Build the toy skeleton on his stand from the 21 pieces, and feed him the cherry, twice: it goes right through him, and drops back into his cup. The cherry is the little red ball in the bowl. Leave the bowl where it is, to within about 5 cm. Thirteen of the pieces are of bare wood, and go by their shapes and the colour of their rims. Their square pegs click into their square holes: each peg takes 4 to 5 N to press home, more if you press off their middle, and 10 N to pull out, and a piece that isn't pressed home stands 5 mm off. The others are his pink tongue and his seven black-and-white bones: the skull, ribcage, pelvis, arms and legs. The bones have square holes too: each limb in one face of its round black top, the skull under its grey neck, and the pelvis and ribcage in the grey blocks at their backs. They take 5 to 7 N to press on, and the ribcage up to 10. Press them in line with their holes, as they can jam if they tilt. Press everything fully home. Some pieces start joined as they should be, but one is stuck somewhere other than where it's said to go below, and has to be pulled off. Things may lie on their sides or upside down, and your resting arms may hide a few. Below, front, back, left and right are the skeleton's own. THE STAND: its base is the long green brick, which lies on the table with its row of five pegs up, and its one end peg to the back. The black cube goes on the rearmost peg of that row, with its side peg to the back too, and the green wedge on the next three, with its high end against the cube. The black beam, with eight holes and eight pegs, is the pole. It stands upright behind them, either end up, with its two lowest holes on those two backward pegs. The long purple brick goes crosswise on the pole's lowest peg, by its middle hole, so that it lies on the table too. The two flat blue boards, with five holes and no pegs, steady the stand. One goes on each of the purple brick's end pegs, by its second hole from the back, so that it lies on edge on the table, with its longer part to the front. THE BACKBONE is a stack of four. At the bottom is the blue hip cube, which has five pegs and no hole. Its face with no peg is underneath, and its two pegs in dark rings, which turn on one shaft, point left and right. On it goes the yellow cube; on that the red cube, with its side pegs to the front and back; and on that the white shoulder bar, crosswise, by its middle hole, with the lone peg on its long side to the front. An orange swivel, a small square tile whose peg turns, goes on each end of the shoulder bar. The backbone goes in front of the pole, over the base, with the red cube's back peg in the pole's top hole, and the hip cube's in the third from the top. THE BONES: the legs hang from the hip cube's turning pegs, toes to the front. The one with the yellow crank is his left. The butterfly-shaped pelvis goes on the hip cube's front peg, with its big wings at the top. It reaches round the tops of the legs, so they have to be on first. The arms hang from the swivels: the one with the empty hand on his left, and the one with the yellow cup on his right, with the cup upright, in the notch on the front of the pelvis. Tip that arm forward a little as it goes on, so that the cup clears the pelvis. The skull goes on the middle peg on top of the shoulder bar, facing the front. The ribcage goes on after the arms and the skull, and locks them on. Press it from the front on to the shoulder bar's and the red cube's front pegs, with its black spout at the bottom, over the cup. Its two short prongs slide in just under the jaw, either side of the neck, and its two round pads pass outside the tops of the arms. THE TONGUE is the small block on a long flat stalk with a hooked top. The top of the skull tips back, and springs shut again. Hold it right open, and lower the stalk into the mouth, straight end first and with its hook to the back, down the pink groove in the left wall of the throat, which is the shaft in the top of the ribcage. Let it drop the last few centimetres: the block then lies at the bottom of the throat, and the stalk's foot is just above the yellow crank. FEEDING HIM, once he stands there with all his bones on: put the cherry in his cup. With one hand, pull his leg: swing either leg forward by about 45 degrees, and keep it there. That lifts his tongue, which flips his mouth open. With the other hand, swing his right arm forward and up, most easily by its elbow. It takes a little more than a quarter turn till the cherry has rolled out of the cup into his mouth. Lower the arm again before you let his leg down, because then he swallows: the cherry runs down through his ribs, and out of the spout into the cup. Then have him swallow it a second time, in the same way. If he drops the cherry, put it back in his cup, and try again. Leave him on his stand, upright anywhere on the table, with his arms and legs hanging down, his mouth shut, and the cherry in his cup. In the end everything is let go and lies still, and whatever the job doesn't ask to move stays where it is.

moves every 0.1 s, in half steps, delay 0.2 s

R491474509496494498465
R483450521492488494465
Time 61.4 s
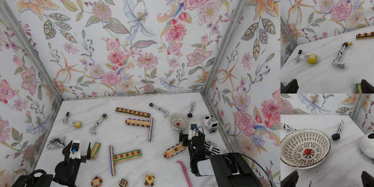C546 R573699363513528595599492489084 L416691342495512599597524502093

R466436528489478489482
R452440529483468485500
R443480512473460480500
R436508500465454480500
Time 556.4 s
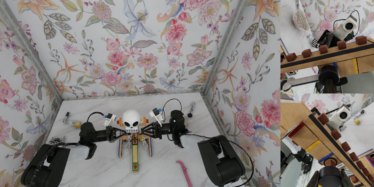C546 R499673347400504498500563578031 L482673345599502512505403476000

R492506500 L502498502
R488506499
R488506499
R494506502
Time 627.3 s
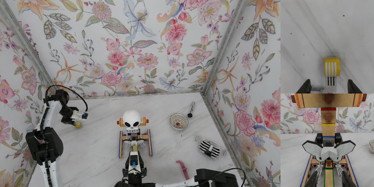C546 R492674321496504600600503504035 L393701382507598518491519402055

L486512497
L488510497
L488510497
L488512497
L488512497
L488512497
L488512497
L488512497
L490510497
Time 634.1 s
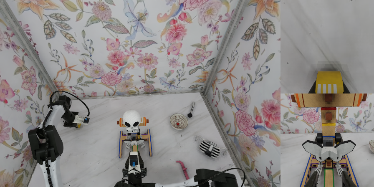C546 R492674321496504600600503504035 L390713383505598518493518402029

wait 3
L502470498
L504442498
L536422494498486498490
L570410494498472498490
L595428486496462498490
L605428483498458498490
L581428485502460500490
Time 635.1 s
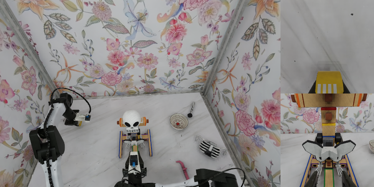C546 R492674321496504600600503504035 L398709382504599513501513401029

L567434482504454502490
L565446478504452502490
L556456477504456502490
L561456480508456502490
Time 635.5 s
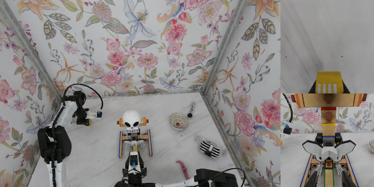C546 R492674321496504600600503504035 L413705379501599510520510402029

L569456484510454503490
L559456488512460503490
L561458486514458501490
L561464482516454501490
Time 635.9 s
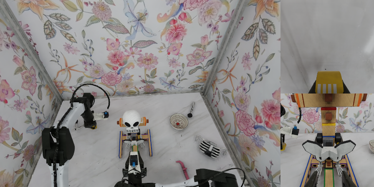C546 R492674321496504600600503504035 L426705373498600507539507408029

L551464483516458501490
L555468485518456501490
L555474485520456501490
L549476485518460501490
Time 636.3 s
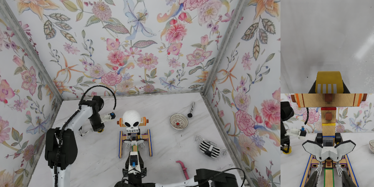C546 R492674321496504600600503504035 L435706368495600506553508416029

L541482491518464501490
L530484500520470501490
L518482503518476501490
L507482510518484499490
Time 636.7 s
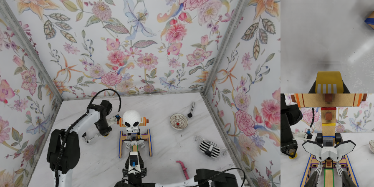C546 R492674321496504600600503504035 L443710363492599506566510426029

L503480518518490499490
L501480518516494499490
L503478518516496499490
L503482516514498499490
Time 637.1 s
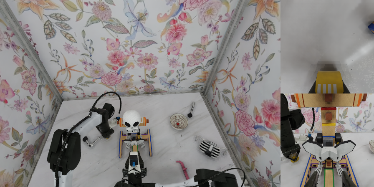C546 R492674321496504600600503504035 L443713362490599507571512431029

L505486514512500497490
L505492514510500497490
L505496514510500497490
L505496514510500497490
